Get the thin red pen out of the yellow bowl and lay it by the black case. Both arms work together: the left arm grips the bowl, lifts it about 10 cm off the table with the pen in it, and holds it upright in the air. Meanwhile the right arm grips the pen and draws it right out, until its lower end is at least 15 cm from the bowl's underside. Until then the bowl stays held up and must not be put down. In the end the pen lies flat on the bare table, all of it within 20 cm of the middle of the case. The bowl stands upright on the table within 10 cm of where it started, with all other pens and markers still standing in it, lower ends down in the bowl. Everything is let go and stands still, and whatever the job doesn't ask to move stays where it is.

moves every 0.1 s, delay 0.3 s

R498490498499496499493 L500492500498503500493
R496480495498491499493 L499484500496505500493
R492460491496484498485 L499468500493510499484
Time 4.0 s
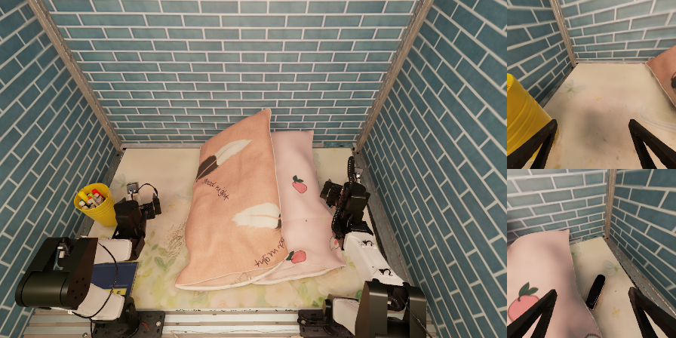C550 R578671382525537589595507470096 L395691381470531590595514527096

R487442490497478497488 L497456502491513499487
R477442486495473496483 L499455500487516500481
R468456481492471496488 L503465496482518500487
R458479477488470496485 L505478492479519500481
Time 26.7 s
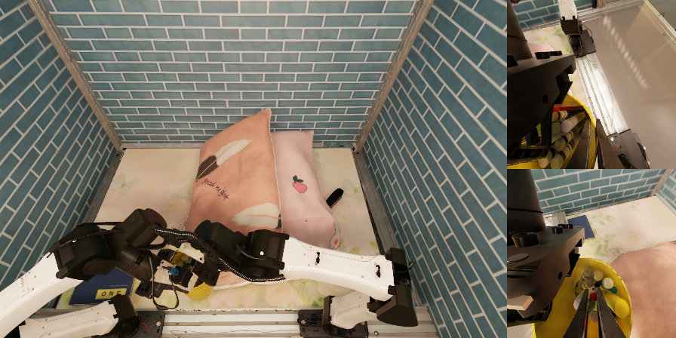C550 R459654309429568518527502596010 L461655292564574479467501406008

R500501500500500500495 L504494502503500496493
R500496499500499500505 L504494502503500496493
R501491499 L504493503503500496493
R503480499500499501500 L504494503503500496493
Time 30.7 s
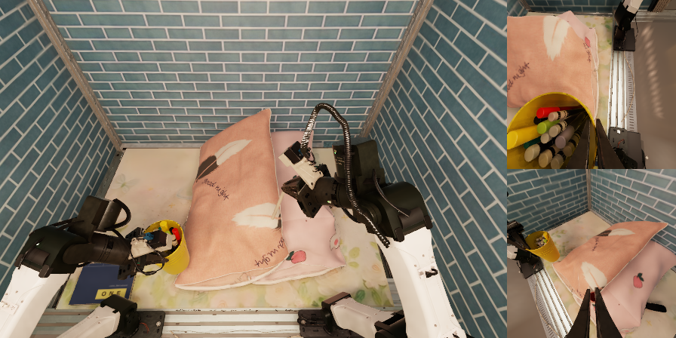C550 R520617341437559550563502577009 L445654310567573514516505401008

R524508499495503499500 L487497509501492498493
R533510503494508498500 L484497513501489498493
R520506499496504499500 L490497508501493499493
R520504498496504500500 L489498510500494499493
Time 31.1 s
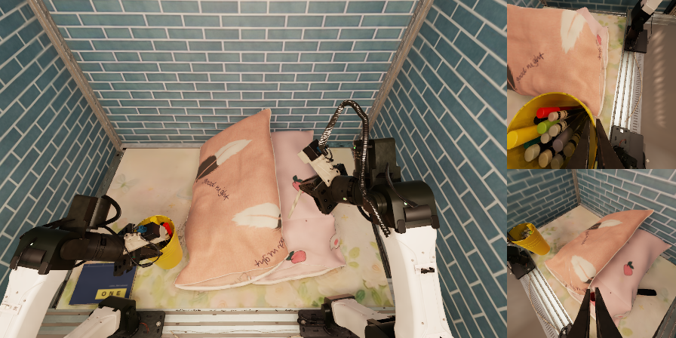C550 R532620344444563554571504570009 L440653315565573523528506404008

R524504500496506500500 L485498513500492499493
R533506505494509499500 L479500519500488499493
R520504501496505500500 L486500513500493499493
R519504501496505499500 L485500514500494499493
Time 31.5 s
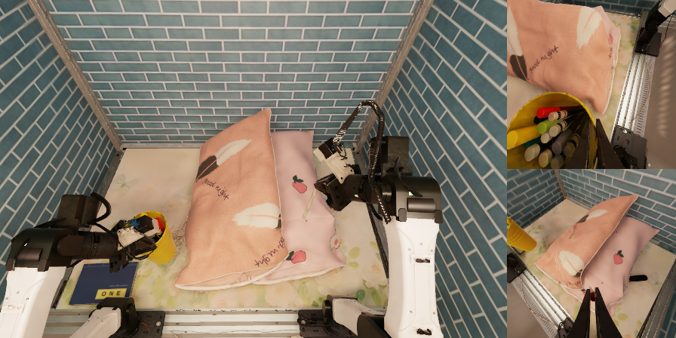C550 R542624348453567557580505560009 L435653319562572531539506408008

R523504501496507499500 L481500518501493499493
R533507505495510498500 L474501524501490499493
R524506504495507498500 L482501517501494499493
R524506504495507498500 L483500518502494499493
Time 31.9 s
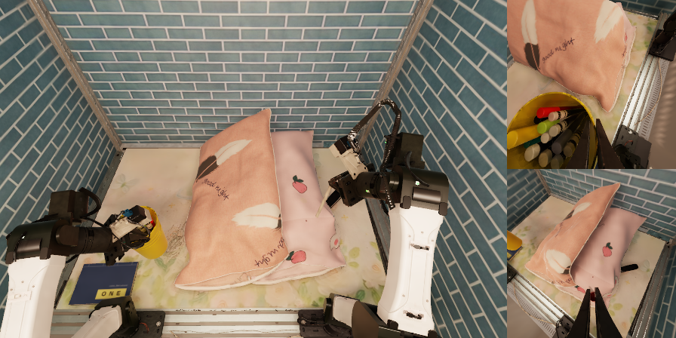C550 R552626351460571559586506551009 L428654325557573538550505414008

R526505504496509498500 L480499521503493499493
R535506507495512497500 L474499525504490499493
R524504504496509498500 L481498520504494499493
R525503507496509497500 L481498521504494500493
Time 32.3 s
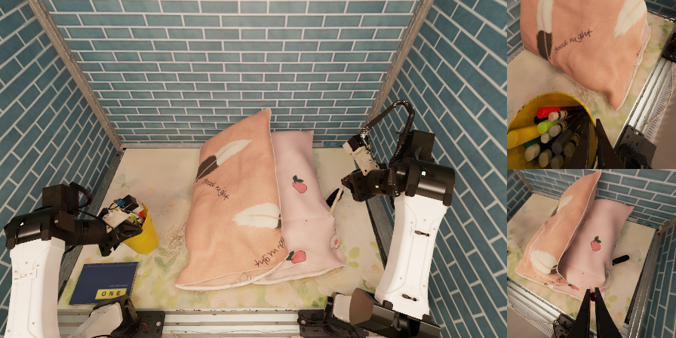C550 R562630355469575559591507540009 L421656331553574541559503419008

R529503508497511497500 L479498523503493500493
R537504511496514497500 L473499528503490500493
R527503507497511498500 L479499522502492499493
R527505509496511498500 L477500522502490500493
